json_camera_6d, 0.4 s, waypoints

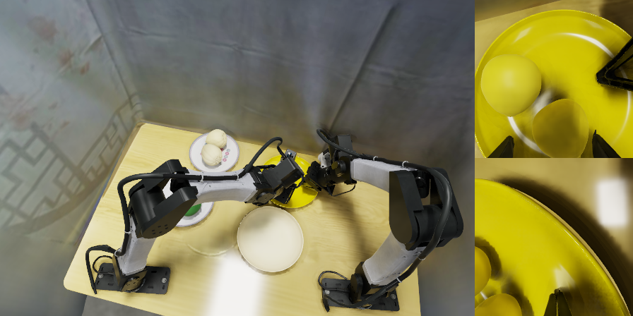R 223 84 947, -46 26 85, 78 57 24, 0. L 133 83 901, 33 1 94, 85 43 -30, 62. Camera 855, 1 -54 -84
{"right": {"position": [0.223, 0.084, 0.947], "rotation": [0.424, -0.777, 0.466, 0.782, 0.573, 0.244], "gripper": 0.000}, "left": {"position": [0.133, 0.083, 0.901], "rotation": [0.410, -0.902, -0.131, 0.851, 0.431, -0.301], "gripper": 0.062}}

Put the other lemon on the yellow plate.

{"right": {"position": [0.224, 0.070, 0.930], "rotation": [0.423, -0.780, 0.461, 0.782, 0.572, 0.249], "gripper": 0.000}, "left": {"position": [0.128, 0.054, 0.833], "rotation": [0.377, -0.911, -0.167, 0.854, 0.412, -0.319], "gripper": 0.065}}
